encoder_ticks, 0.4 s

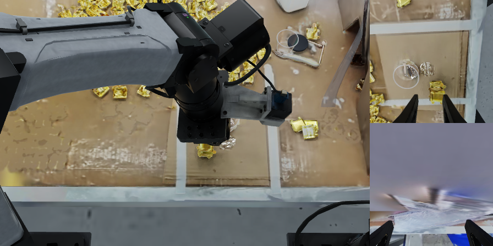R joints -97 93 82 -87 -55 -103, 105 -529 240, 83 -2 -56, -1 -100 4, 94. L joints -54 99 64 -44 7 40, 186 -39 65, 1 -22 -98, -100 8 -3, 34. Camera -114 0 721, 43 1 -90, 1 -100 -1
939,3109,2978,1060,1418,878,94,1438,3179,2776,1548,2129,2506,34

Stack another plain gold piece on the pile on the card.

939,3109,2978,1060,1418,878,95,1408,3235,2875,1457,2103,2096,28
